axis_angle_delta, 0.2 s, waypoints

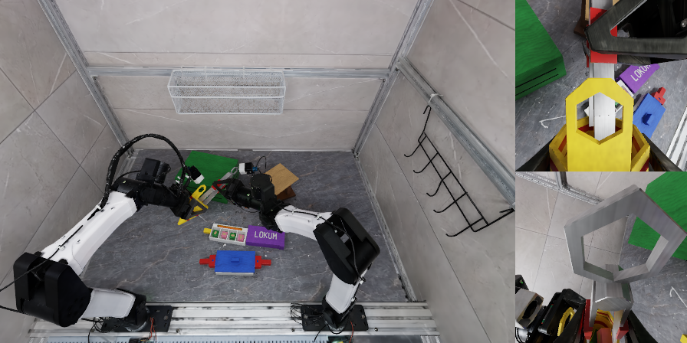R 358 67 217, 47 87 -13, 22 -26 -94, 31. L 298 134 199, 27 -62 -74, -75 -61 24, 67. Camera -138 -54 877, 65 -1 -76, -1 -100 1

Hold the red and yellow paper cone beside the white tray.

right position: 0.4 -0.2 1.7; rotation: 0.28 -0.96 -0.04 2.1; gripper: 2.9
left position: 0.0 0.0 0.0; gripper: 5.7
